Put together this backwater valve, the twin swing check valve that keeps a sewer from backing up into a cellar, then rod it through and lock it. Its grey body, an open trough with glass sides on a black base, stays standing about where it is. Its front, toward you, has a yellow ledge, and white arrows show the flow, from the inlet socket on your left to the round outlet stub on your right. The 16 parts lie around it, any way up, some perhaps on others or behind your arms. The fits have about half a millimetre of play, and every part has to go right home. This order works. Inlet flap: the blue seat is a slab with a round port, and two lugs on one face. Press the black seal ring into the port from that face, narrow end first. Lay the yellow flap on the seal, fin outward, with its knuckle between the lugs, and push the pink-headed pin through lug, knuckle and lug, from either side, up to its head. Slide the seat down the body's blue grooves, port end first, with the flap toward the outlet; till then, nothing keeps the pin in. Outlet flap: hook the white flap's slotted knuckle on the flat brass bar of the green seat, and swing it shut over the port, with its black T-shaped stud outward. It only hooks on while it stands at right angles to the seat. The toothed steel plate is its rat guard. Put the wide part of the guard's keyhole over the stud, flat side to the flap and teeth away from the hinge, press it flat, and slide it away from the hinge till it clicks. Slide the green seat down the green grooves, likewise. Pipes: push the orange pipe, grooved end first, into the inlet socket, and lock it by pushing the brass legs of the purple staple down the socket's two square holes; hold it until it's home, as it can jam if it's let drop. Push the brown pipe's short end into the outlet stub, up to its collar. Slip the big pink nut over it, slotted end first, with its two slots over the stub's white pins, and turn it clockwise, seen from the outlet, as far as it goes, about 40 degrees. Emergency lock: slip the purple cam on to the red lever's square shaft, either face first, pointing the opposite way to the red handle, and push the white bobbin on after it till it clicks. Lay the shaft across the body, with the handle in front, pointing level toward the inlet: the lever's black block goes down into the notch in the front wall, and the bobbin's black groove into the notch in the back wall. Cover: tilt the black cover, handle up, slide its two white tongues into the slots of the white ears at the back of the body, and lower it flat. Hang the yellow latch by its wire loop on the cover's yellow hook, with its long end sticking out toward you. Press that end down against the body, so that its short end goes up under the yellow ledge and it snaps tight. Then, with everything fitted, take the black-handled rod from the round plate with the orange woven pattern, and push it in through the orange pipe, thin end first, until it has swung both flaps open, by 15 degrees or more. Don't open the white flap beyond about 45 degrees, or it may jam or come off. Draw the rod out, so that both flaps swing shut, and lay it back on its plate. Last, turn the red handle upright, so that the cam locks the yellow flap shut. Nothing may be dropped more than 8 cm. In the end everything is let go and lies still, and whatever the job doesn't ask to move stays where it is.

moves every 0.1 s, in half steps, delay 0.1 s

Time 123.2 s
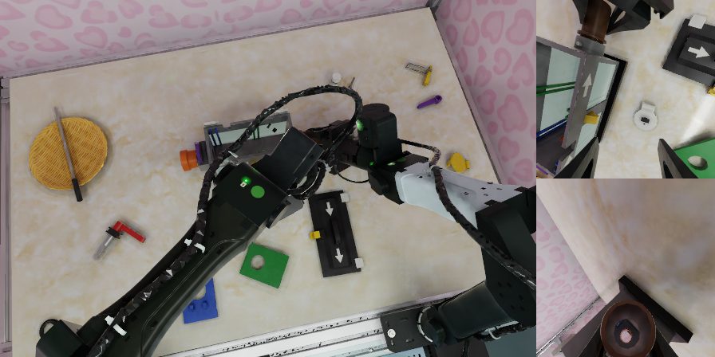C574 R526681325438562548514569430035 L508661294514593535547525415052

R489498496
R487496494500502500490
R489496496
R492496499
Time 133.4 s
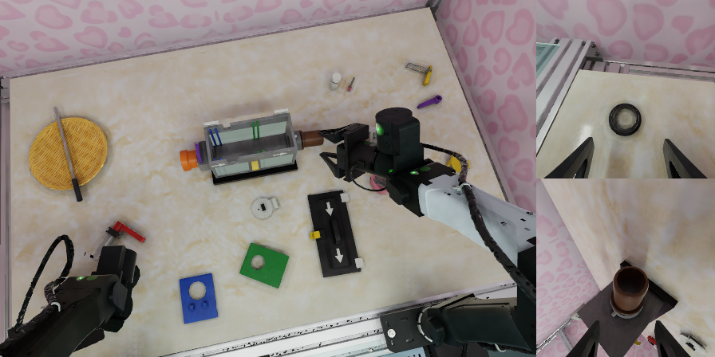C574 R531673319438562548514570430048 L397682230418552476471499596061

hold
hold
hold
hold
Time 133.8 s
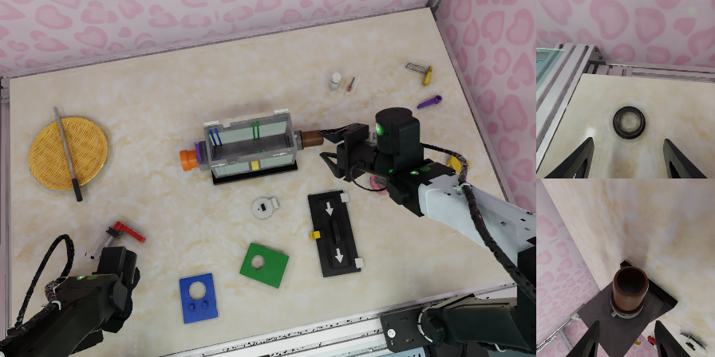C574 R531673319438562548514570430048 L397682229418551475472501596061

L492510501
L482520497
L474528495502502502500
L474530499
L480522510504506503500
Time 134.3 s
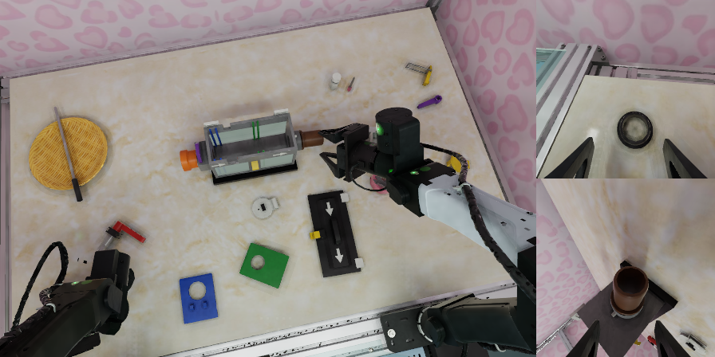C574 R531673319438562548514570430048 L395685226418551473470503595061

L481518515506506503500
L481516515507504503500
L482516509506504501500
L484514511506502501500
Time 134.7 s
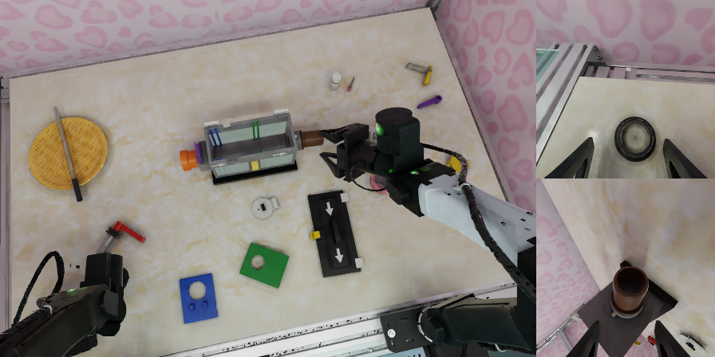C574 R531673319438562548514570430048 L392687225418550473471504596061

L483514513506504501500
L484514511507504503500
L484514509506502503500
L488510512507502503500
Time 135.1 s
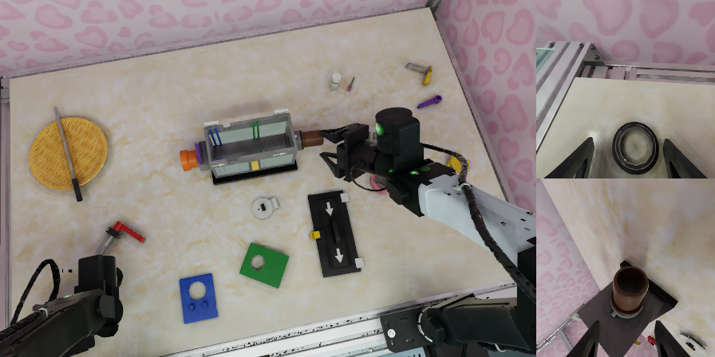C574 R531673319438562548514570430048 L390689225418551474472504596061

L491504515507502503500
L494500513507502503500
L494500509507502503500
L494500509507502503500
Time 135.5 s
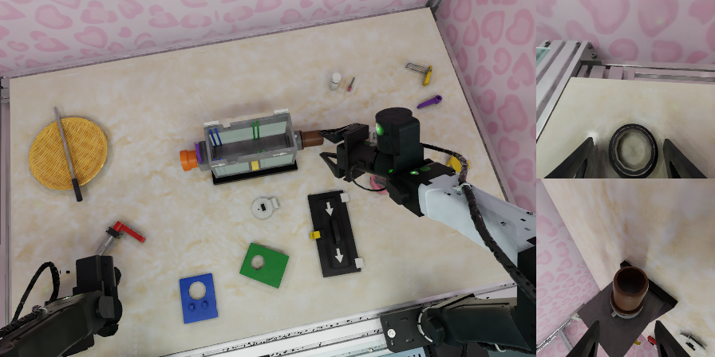C574 R531673319438562548514570430048 L389691225418551474472504596061

L496500509507500503500
L496498509506500503500
L497498507
L499498506
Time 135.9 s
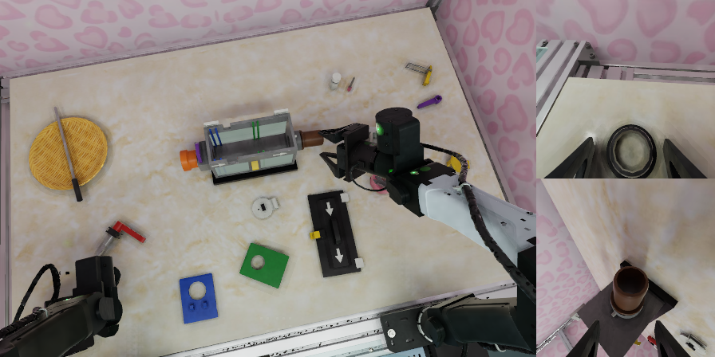C574 R531673319438562548514570430048 L389691226417550475473503596061

L499498504
hold
hold
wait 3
L500498502502500500470
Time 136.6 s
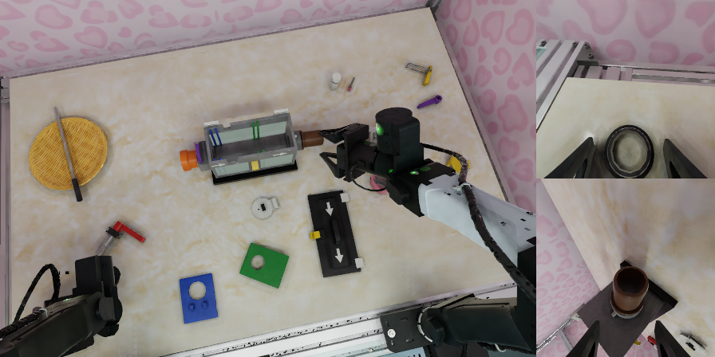C574 R531673319438562548514570430048 L389691226417550476473502596061

L500500502500500500470
L500500500500500500484
L500500500500500500491
L500500500500500500491
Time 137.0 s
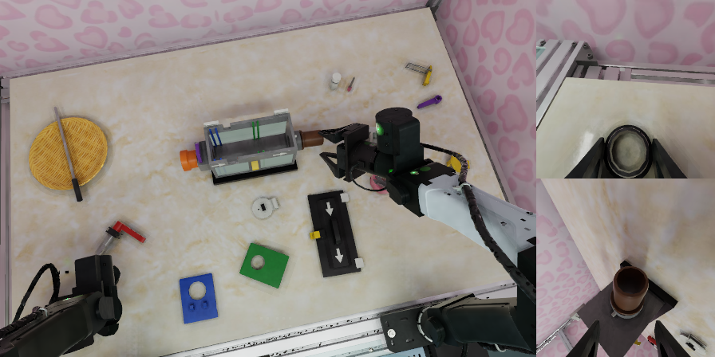C574 R531673319438562548514570430048 L389691227417550476473502596041

L500500500500500500491
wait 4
R499494484486498501511 L500480500
R498486467473494505511 L500462500
R496478455462494505506 L513446517505506497490
R497464453460492507500 L529440532507512495490
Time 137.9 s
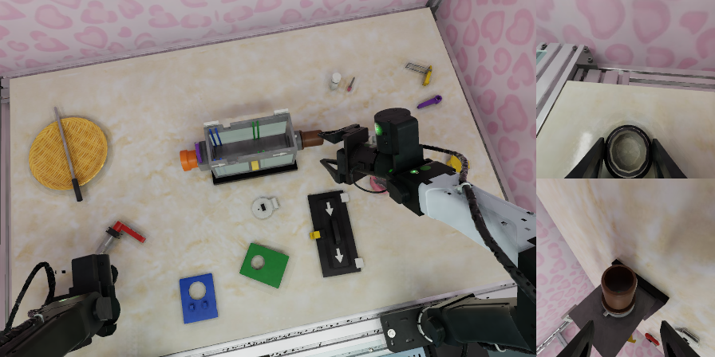C574 R531675316437565543515564425058 L389687228417550477473499596041

R498460457466494508500 L535452529503514493490
R500464455466494508500 L546468535504516489490
R501470451466494508500 L552480536506516487490
R499468451464494508500 L562486548511518484490
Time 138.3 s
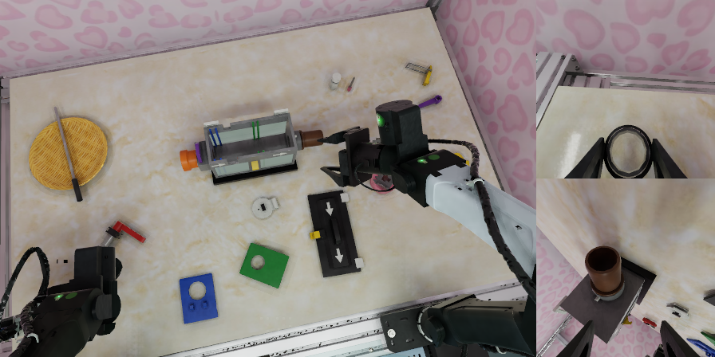C574 R530672311435570530516552416058 L393677235415551488482492598041

R499466463475496505500 L547494533509512485490
R499464463475496505500 L546494535511512484490
R499464459472496507500 L552492540511514484490
R500460455468496508500 L560484558515518483490
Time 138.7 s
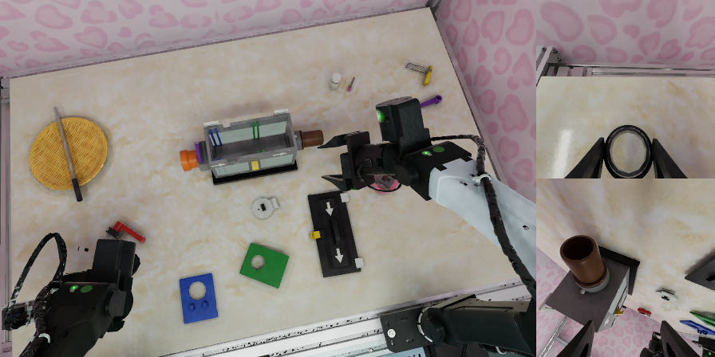C574 R530670307433572519518540410058 L400674243416554500491487599041

R501464464474498507500 L546490545513514484490
R501466462472496507500 L545492541513512484490
R500466455470496507500 L551492544513516482490
R499462453466496508500 L562486562518520481490
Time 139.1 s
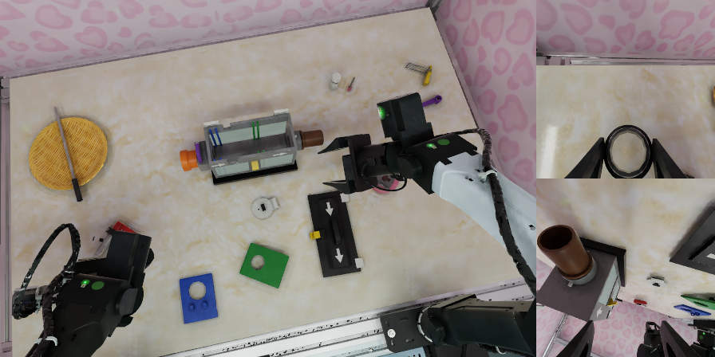C574 R530668303432572510518530406058 L407671251418556512500480598041

R499468459473496505500 L550490550515516483490
R500472457468496506500 L551490552515516485490
R501472453466496506500 L556488557515518483490
R501472449462494507500 L568480574520524481490
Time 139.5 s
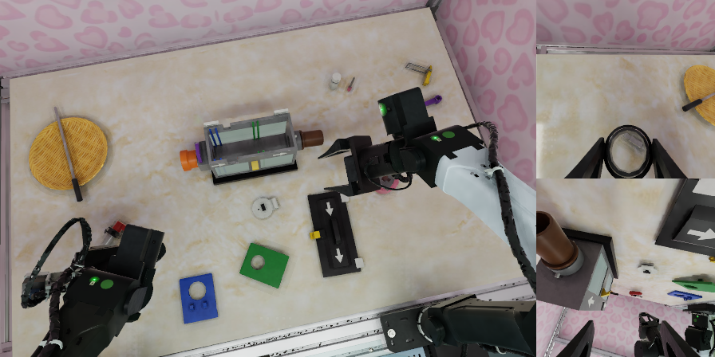C574 R530664299430571501519521404058 L414667259421558523508472596041

R502478456466496506500 L552488559515518485490
R501478453464494506500 L554492557513520484490
R501476449464494506500 L560490562513524484490
R500470447462492507500 L574484575517528483490
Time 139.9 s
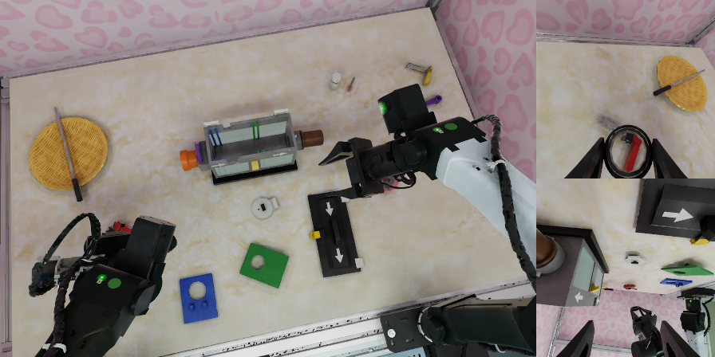C574 R530662295429570492520509402058 L420664267426558535514463592041

R501474453468494506500 L560490560513524484490
R501474451464494506500 L567492555515524485490
R502472447462494507500 L576492553515528485490
R500468443458494506500 L589488559517530483490
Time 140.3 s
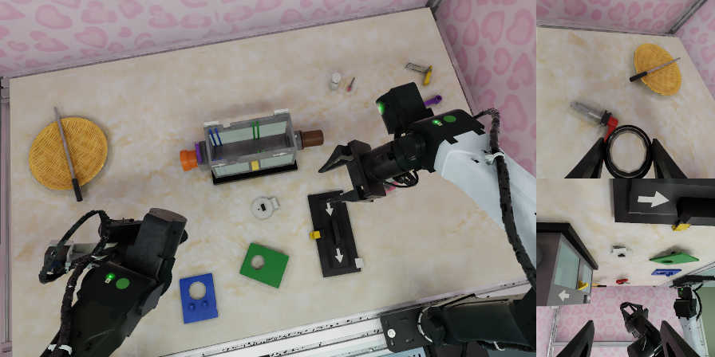C574 R529660291428567482523498403058 L428661274432557546522456587041

R501466441458494506500 L598488555518532479490
R501464441458494506500 L605490548517532475490
R499464441456494508500 L612492541515532472490
R499468449464496508500 L585494534510524478490
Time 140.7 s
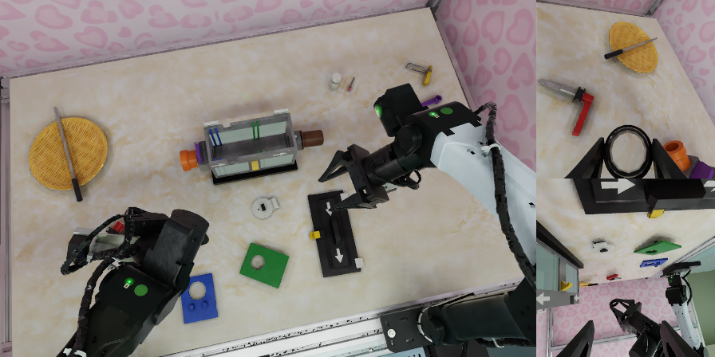C574 R529658286428563471525485404059 L440659279443557559531448580041

R499472459473496505500 L587496526510524478490
R500474469479498504500 L594500520511524476490
R500476476483500503500 L611500515511528474490
R500478478483500503500 L591500515511522476490
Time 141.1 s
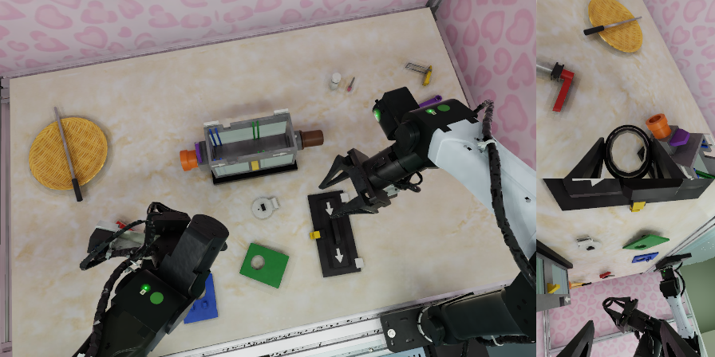C574 R529657283428560466527479406059 L451658281453557567536443574041

R500478478483500503500 L591498515511520474490
R500482480485500503500 L597496514511522472490
R501488482487500502500 L614496513512526470490
R503494486490500500500 L595496512511522472490
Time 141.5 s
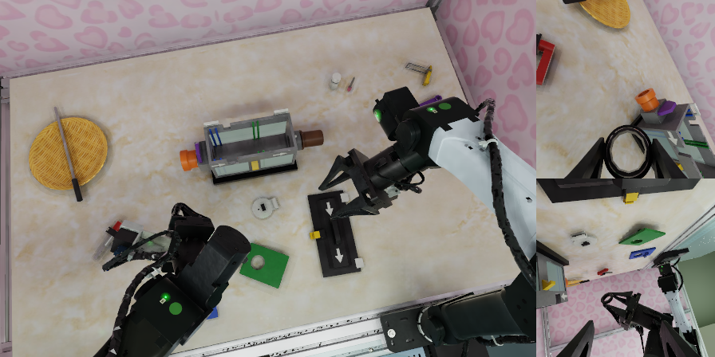C574 R529655282427557464528476407059 L462659281463557573540439568041

R501496492494500499500 L595494514511520472490
R503500496 L601492513512522470490
L618494510512528470490
L600492510511524472490
